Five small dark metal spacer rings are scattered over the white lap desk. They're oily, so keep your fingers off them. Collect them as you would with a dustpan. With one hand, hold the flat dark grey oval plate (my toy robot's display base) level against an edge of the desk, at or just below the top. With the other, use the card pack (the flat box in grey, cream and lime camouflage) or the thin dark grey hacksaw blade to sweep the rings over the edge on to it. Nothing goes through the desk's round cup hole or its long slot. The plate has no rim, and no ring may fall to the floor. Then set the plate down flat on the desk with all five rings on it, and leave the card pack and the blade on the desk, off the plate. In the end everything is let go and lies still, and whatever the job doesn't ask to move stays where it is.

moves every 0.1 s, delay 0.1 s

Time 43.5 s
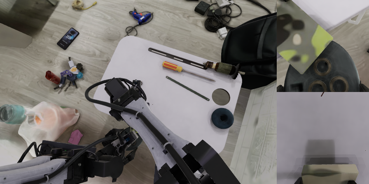C575 R485663269502600503600498494046 L477668245553576538558500419085

R495479520498501502490
R488480537502498504490
R489488538501497503490
R489501534498494499490
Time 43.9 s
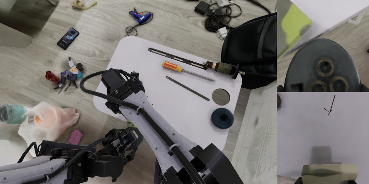C575 R483655276499600506600501494046 L477668245553576538558500419085

R486507534498492498490
R483508537500491498490
R484507538501490498490
R485507539501490498490
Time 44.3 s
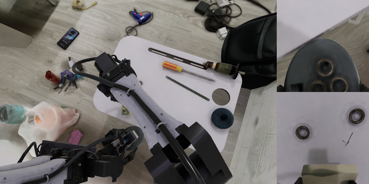C575 R477654288498600509600502501046 L477668245553576538558500419085

R486508539501490497490
R486509539501490497490
R486510540501490497490
R487511540501491498490
